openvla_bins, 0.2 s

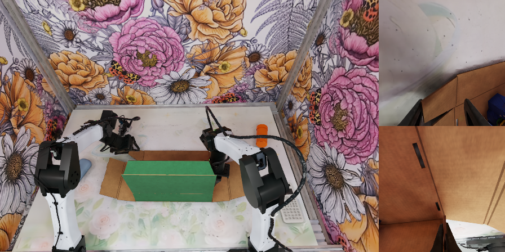R 100 233 896, -3 82 57, 98 14 -14, 3. L -260 111 1016, 46 42 78, 89 -24 -39, 50. Camera 897, 0 -63 -77

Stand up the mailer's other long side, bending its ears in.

128 128 128 128 128 128 0 135 121 125 119 127 136 123
